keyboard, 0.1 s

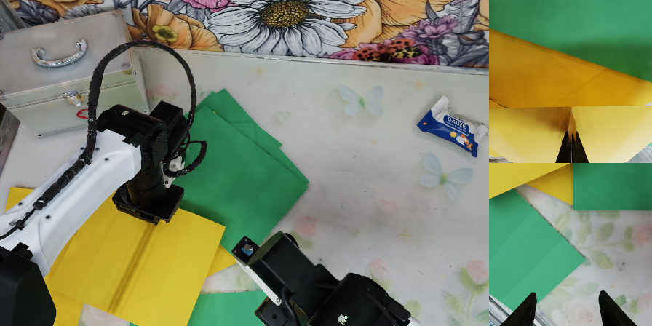R 58 646 53, -19 97 15, 66 1 75, 60. L -167 694 191, -7 97 -22, 94 -1 -35, 2. Camera 772, 0 92 40, 100 0 0

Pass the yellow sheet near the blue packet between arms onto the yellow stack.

R> a17 f7 s11 k2 e6 l1 z11 L> a12 f1 s2 e8 x2
